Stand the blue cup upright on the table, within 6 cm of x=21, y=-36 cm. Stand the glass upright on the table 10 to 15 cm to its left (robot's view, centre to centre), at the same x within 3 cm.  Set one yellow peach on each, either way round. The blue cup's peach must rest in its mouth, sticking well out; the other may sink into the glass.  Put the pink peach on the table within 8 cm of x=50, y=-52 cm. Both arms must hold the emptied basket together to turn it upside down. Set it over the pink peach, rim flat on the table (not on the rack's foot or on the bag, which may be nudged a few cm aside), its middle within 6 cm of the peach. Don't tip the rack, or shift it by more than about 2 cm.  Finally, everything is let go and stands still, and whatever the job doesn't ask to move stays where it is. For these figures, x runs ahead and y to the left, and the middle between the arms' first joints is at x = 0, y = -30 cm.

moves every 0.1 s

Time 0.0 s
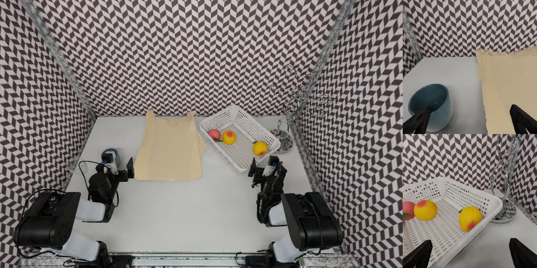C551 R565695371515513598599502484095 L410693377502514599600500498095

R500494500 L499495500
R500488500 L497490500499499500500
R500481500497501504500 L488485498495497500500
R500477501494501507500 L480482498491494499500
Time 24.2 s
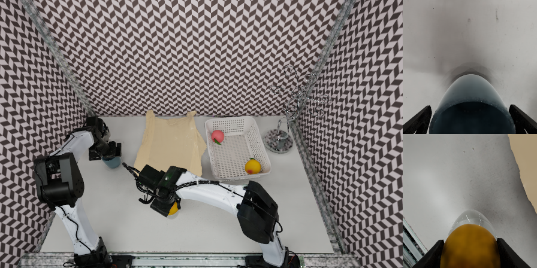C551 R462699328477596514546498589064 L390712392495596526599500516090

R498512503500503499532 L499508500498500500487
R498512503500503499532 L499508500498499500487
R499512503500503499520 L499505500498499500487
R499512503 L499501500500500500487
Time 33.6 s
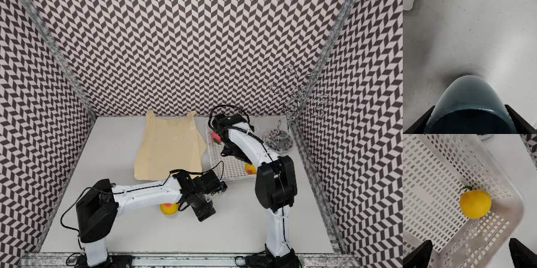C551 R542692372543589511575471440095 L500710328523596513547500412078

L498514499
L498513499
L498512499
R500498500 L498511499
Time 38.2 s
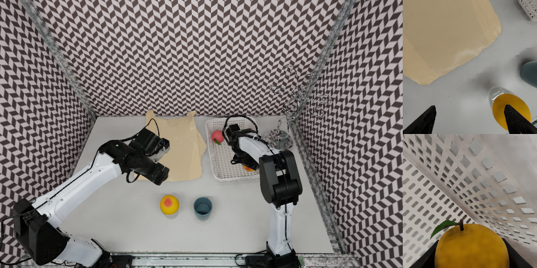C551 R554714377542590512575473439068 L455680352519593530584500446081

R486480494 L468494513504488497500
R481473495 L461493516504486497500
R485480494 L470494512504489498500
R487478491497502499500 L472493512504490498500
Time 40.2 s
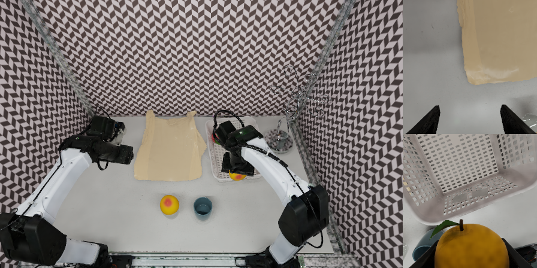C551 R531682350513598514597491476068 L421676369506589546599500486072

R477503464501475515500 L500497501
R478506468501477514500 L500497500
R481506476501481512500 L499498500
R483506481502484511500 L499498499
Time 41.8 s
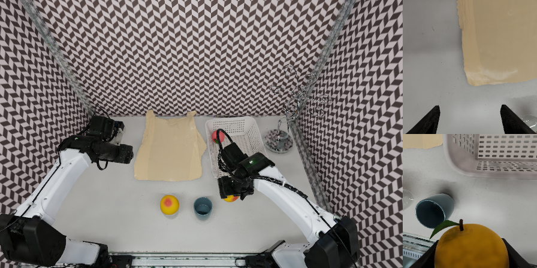C551 R522688332485598514598513516068 L421675369507588547599500486072

R496500496501498503500
R496499496501498503500
R497499497501498503500
R497499498
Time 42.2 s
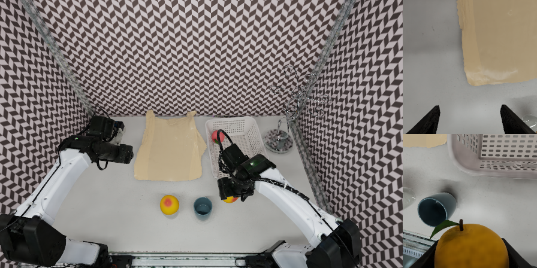C551 R522687331482597515597515518068 L421675369507588547599500486072

hold
hold
hold
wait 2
R494503499
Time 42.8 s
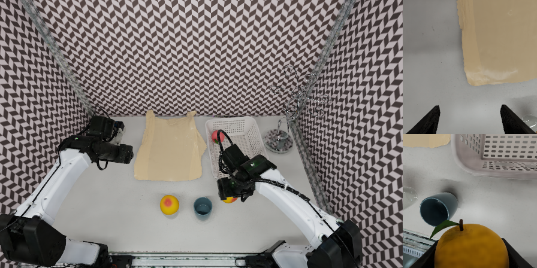C551 R521687331481597515597516519068 L421675369507588547599500486072

R487505498
R474510496
R466515496499503499500
R466518497499504498500
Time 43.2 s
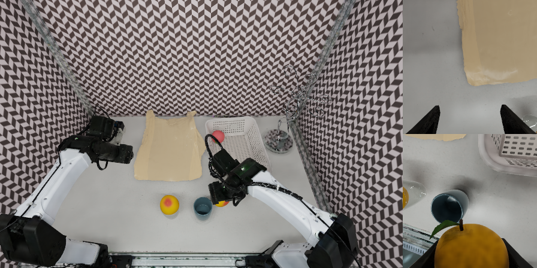C551 R512690328479597513596517524068 L421675369507588547599500486072

R466519500500506498500
R466518502501507499500
R466518502502507499500
R470522504502507499500
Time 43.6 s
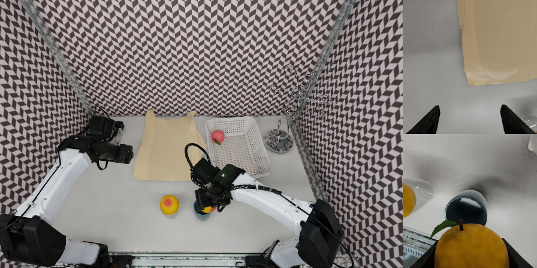C551 R502695325480597511596516524068 L421675369507588547599500486072

R473525506503507499500
R483526508503507500500
R492527508502506499500
R499521508502505499500
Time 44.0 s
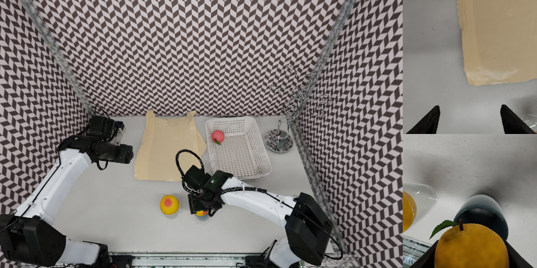C551 R495703325480597513596517522068 L421675369507588547599500486072

R500515508502504499500
R501513506501504498500
R503512505500504497500
R504510504500503496528
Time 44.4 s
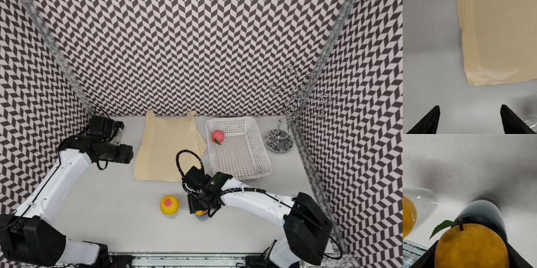C551 R494704326479597515596518521072 L421675369507588547599500486072

R504509503500503497528
R504508503500503497517
R508510501498503495500
R508502500499503495500
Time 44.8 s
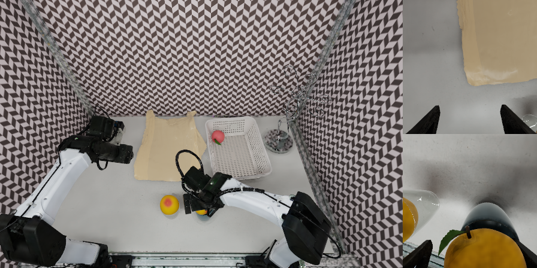C551 R494704327478596515596519521094 L421675369507588547599500486072

R508493499499502496500
R507472498
R507454498
R508443508502504502500
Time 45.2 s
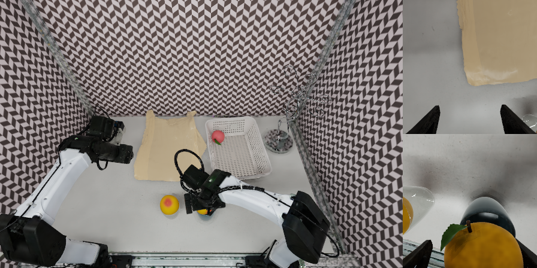C551 R496701326483598513597514519094 L421675369507588547599500486072

R511440518503507504500
R515451529503511505500
R517463536503513505500
R516472537503513505500
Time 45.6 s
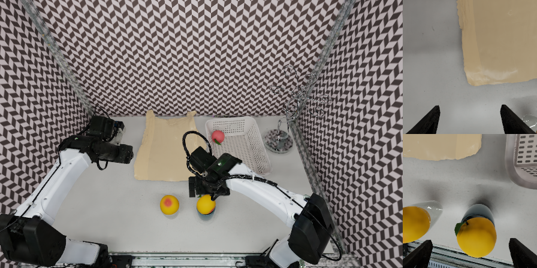C551 R500688335482597518598517507094 L421675369507588547599500486072

R512476539503513506500
R509479542503513506500
R508480544503513507500
R503483530502508506500
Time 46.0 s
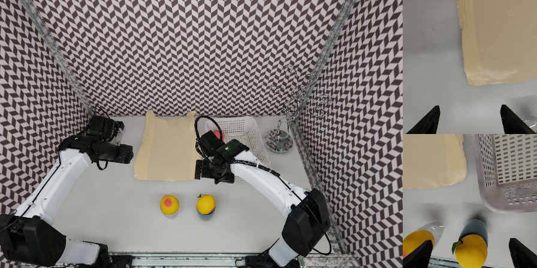C551 R505685348482596523598520493094 L421675369507588547599500486072

R503485531503508507500
R504487534503510507500
R506487543504512508500
R504487536505510507500
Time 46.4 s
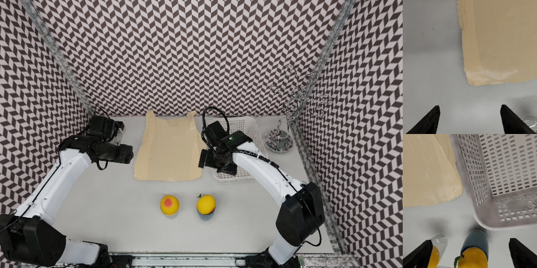C551 R509684356483595524596522483094 L421675369507588547599500486072

R502486537506510508500
R501485540507511509500
R503485550508513509500
R503486541507510508500
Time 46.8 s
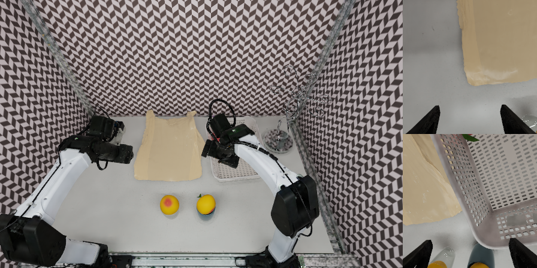C551 R512684368483594529592526471094 L421675369507588547599500486072

R503488541507510508500
R503489542507511508500
R505490550508513509500
R503490540507510507500
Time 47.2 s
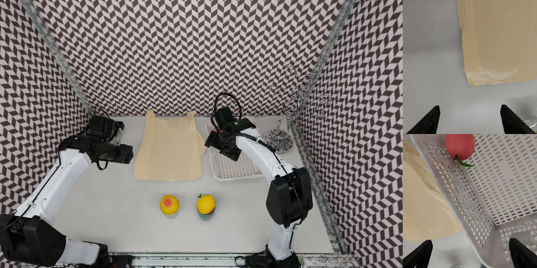C551 R516686379484593533587529461094 L421675369507588547599500486072

R503494539508510507500
R502496541508510507500
R505499549509512508500
R505497542509510507500
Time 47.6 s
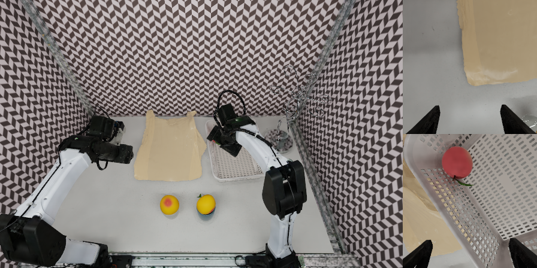C551 R518689387484592536582532453094 L421675369507588547599500486072

R505497539509509506500
R502494537509508506500
R502494538509508506500
R504495536508508505500
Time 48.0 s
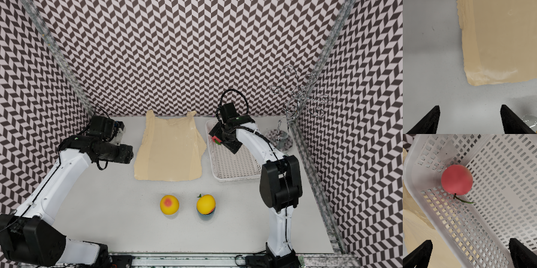C551 R520694396485590540576536446094 L421675369507588547599500486072

R504494531508507504500
R502490527508506504500
R501488525508505503500
R501488524508504503500
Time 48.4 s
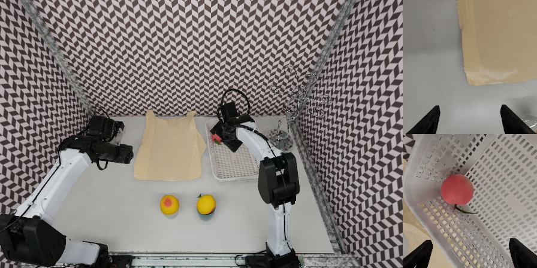C551 R521696400485590542573538443094 L421675369507588547599500486072

R502488524508504503500
R503490523507504502500
R503490523507504502500
R503489521507503502500
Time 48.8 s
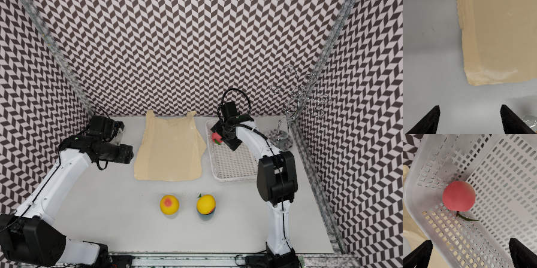C551 R522697403486589543571539441094 L421675369507588547599500486072

R502488518507502502500
R502486516507502502500
R500486515507502502500
R500487514506501502500
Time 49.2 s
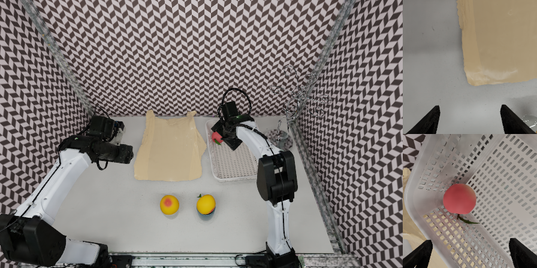C551 R522697404486589544570540441094 L421675369507588547599500486072

R500487513506501501500
R500487513506501501500
R500488512505501501500
R501492508504501501500
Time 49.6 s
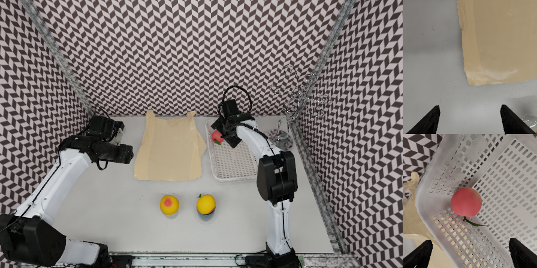C551 R522695406486587547569543442094 L421675369507588547599500486072

R501497504
hold
R500502499
R500502498
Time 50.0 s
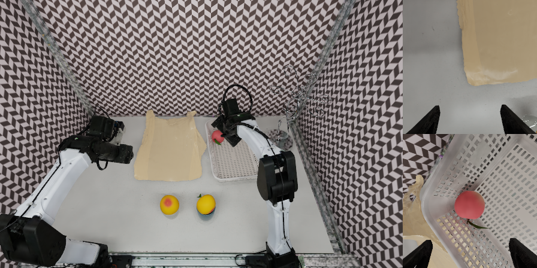C551 R522693408485586549569545443094 L421675369507588547599500486072

R500502498
R500502498
R500502498
R500502498
R500502498
R500502498
R500502498
R500502498
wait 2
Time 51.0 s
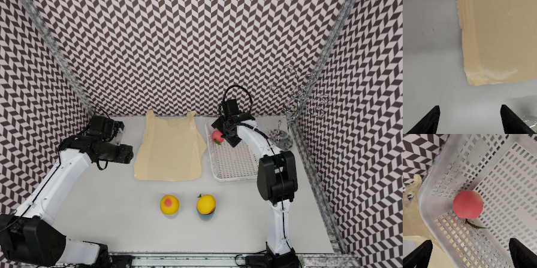C551 R522694407486586549569544442094 L421675369507588547599500486072

hold
hold
R498505503499502501500
R496511506499504503500
R493524513498508505500
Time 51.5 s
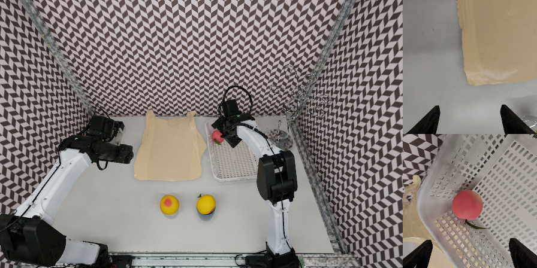C551 R522696408486586548567544440094 L421675369507588547599500486072

R490534519498510506500
R490532519499510506500
R490529523501508505500
R490523528503506505500
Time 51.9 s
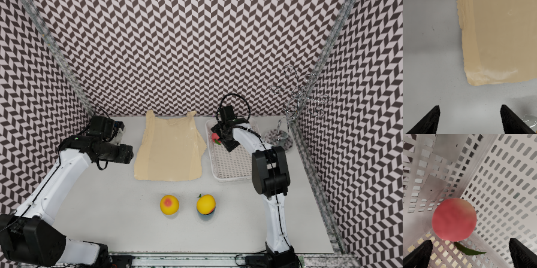C551 R521709411487589545559543432094 L421675369507588547599500486072

R489515527504504504500
R490516525504502503500
R491516521503501502500
R493515516
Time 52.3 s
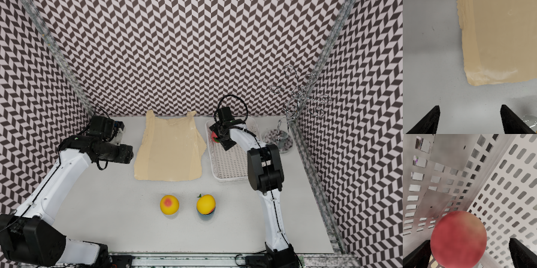C551 R519715418486587547556546431094 L421675369507588547599500486072

R494514511
R495506507 L508502502
R500500500500500500500 L500500500
L500500500
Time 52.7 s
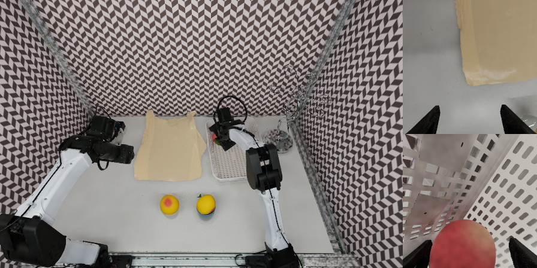C551 R519717419486587547556546431094 L422675369507588547599500486072

hold
hold
R498500501500500500494 L507502502
R497500503500500500494 L514503504500499499500
R497500503500500500487 L527506507501497497495
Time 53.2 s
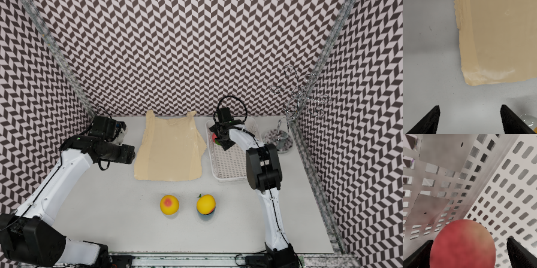C551 R519717419486587547556546431087 L424675368508588547599499486071

R498500503500500500487 L537508511501496496495
R498500504500500500487 L539510514501494496500
R498500504500500500487 L539511517501493496500
R499500503500500500487 L539508519503492496500
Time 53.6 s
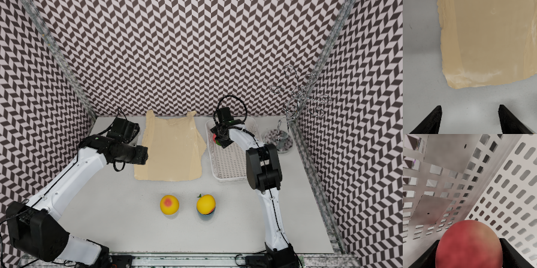C551 R519716419486587548555547431068 L437679369510589545599496487068

R499501502499500500487 L541504521504491495500
R499501501499500500487 L543501523505491494495
R499501501500500500487 L544501523505491494495
R500501500500500500487 L544502522505491493500
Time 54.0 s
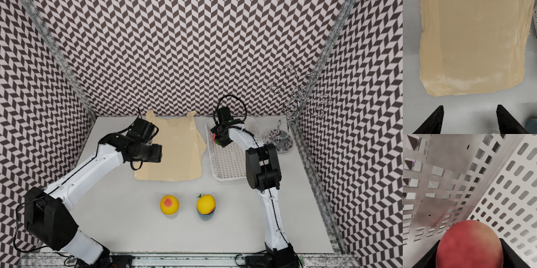C551 R519716420486587548555547431064 L450682373512588546599491491063

R500500499500500500494 L530501518504493495500
R501497497500500500494 L530501518504493495500
R502495494500500500494 L533501518504493495500
R503492492500500500504 L542503520505493494500
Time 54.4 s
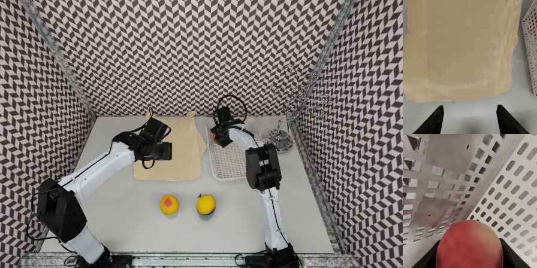C551 R519716420486587548555547431064 L458683375513587548599488496063

R503492492 L534504515504495496500
R505482486 L533504516503494495500
R508474480 L535503518503493495500
R510466474 L543503521504493494500
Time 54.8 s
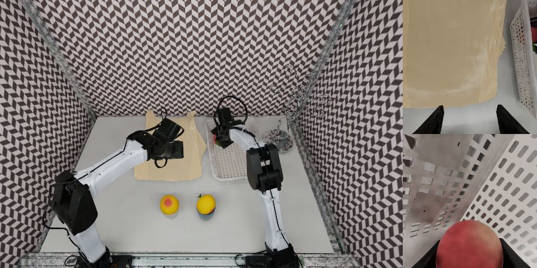C551 R520716417486588546555545430064 L471685378516585550598482499063

R508468480 L534504515503495496500
R507459483 L533507513503495496494
R506453483503499501500 L533506515503494495494
R508449478 L542506518503493494500
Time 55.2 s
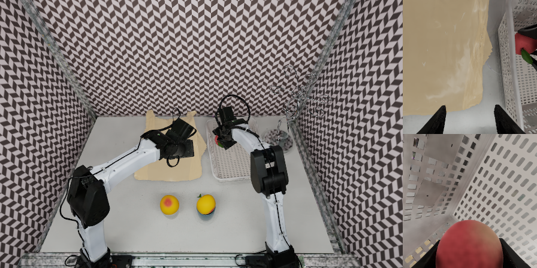C551 R521709411487588545556544430064 L482686381518584551598478502058

R509443476503499501500 L548508517503494493500
R510442474503499500500 L548510516502494493500
R510447474 L542509515502494494500
R518456470502500500500 L533507514502494495500
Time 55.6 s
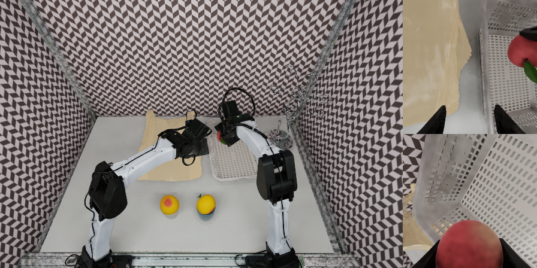C551 R522696407486587547555546431064 L495689384522582552596472505058

R526465466501502499500 L525507511502495496500
R528472467 L518506509501495498500
R532474469502503499500 L512506507501496499500
R533477469503503498500 L507506506
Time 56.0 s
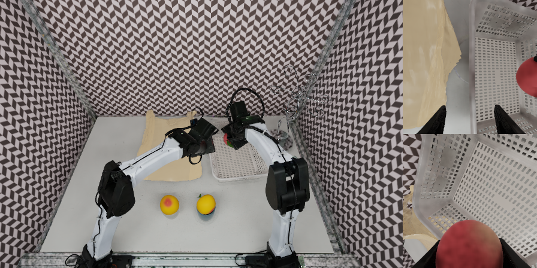C551 R530690396489588545553544428064 L502689386524581554594467508058

R535481467503503498500 L503507503
R537480469505503498500 L502507503
R538480471505503498500 L502507503
R537481474506503498500 L502507503
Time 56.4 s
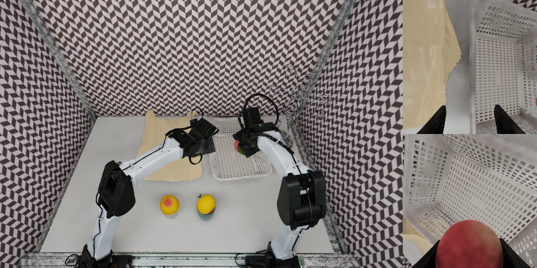C551 R540688387492589545550542425064 L502689386523581554594467509058

R537482477506503498500 L502507502
R538485477506503497500 L502505501
R539487478506503497500
R540488479506503497500
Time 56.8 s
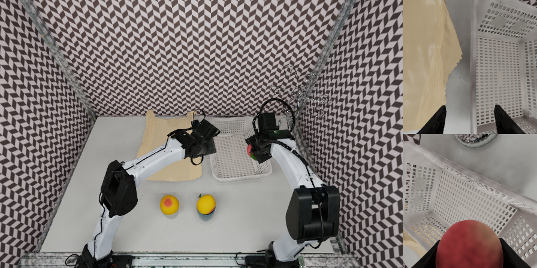C551 R554687378498589546546542421064 L502691387522581554594469509058

R540488480506503497500
R538489481505502497500
R538492485505502497500
R539495488505502498500
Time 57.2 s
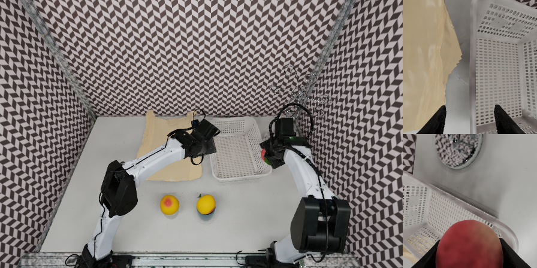C551 R568687372504589546541541418064 L502691387522581555594469509058

R538498490505501498500
R534499495505500498500
R527497499506499498500
R521496502506498498500
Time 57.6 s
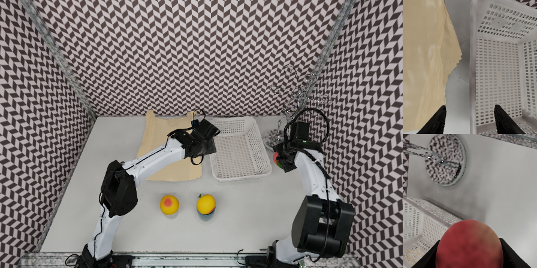C551 R579689370508589546537540416064 L502691387522581555594469509058

R518498502505498498500
R515500502504498499500
R511501502504498499500
R508503501503498500500
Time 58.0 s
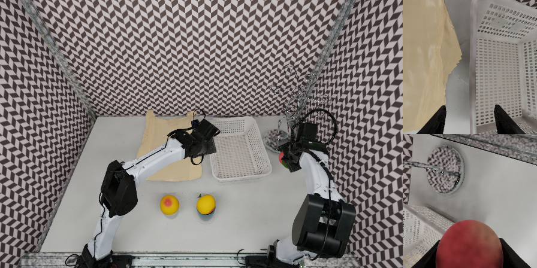C551 R585689370510587548537541417064 L502691387522581555594469509058

R507503501503498500500
R508502501
R508502501503499499500
R508502501
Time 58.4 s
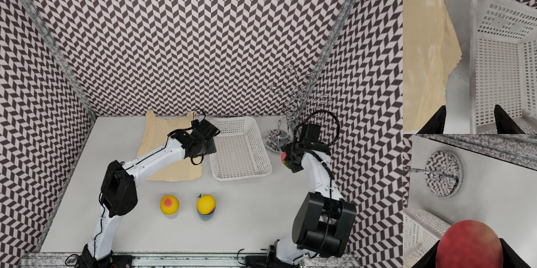C551 R588689370511587548536542416064 L502691387522581555594469509058

R505501501
R503501501
hold
R500499501502498500500
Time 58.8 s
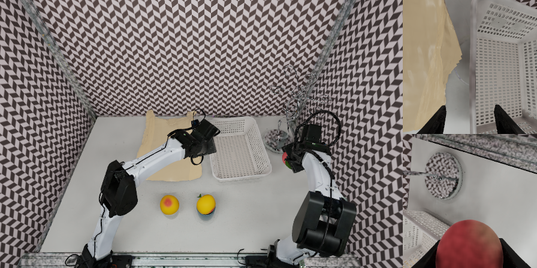C551 R589690370511587548536542416064 L502691387522581555594469509058

hold
hold
hold
hold
R500497500
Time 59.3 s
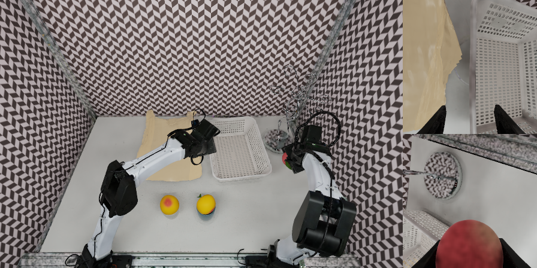C551 R589691370511587548537542417064 L502691387522581555594469509058

R500497500
R500497500
R500497499
R500497500
R500497499
R500497500501500500490 L503504503500500500495
